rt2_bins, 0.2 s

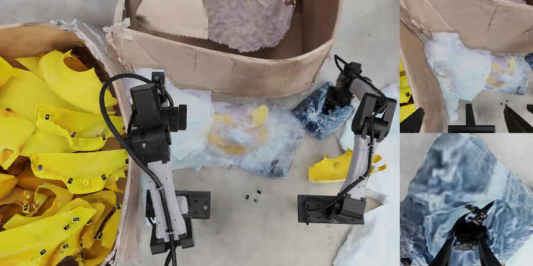R 457 -363 78, -2 -1 -100, -26 -96 1, 31. L 268 305 617, 48 -1 -88, 0 -100 1, 92. Camera 58 195 1504, 17 1 -99, 3 -100 0

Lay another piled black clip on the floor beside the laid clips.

0 128 128 126 128 128 128 165 128 128 128 128 128 128 0
